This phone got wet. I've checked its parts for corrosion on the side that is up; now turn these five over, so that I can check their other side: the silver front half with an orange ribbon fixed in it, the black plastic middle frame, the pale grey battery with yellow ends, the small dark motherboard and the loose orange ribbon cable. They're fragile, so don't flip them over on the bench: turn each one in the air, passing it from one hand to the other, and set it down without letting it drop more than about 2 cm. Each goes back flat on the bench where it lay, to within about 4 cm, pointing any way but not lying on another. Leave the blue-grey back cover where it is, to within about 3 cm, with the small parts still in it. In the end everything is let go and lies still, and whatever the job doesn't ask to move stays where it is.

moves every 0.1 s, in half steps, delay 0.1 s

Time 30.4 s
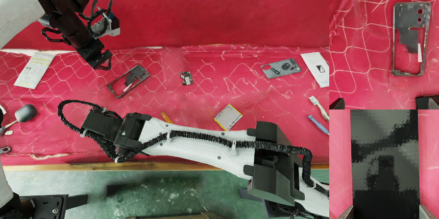C566 R462638287466589529566500575069 L448608342512598516567504426093

R518508499495506493490 L494494489494496499500
R518508499495506493490 L496494489494496497500
R516506499495504493504 L494494491494494499500
R517506497495504493500 L494496489494496499500
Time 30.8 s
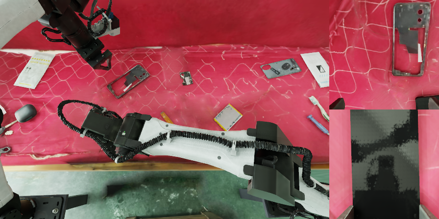C566 R462638287466589529566500575069 L448608342512598516567504426093

R515506497495504493490 L494496489494496499500
R513506496495504495490 L492494488494496499500
R513506496495504495490 L492496488494494499500
R513506496495504493504 L492496488492496499500
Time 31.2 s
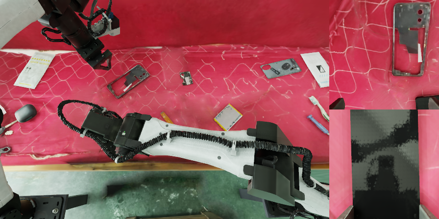C566 R462638287466589529566500575069 L448608342512598516567504426093

R513506496495504493500 L492496488494496499500
R513506496495504495490 L492496488494496499500
R511506498497504495490 L494496489494496499500
R511506498497502495490 L492496486492494499500
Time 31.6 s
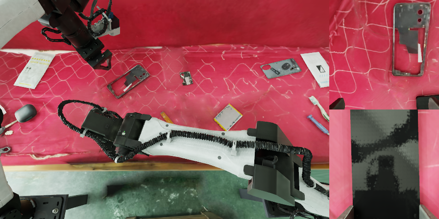C566 R462638286467590529566500575069 L448608342512598516567504426093

R511506496497502495504 L492496488494496499500
R513506496497504495500 L492496488494496499500
R510498500499502496525 L515510495496492499500
R511488504502502498525 L536524502500490500500
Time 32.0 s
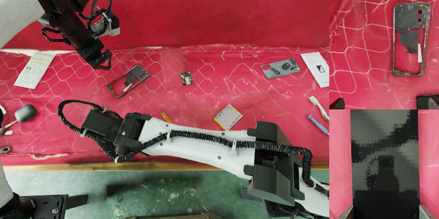C566 R462638286467590529566500575073 L448608342512598516567504426093

R514490502501502496516 L572542507500488498500
R514490500 L598558511500488500500
R516460501 L592582510494490501500
R518430501 L575592511491490504500
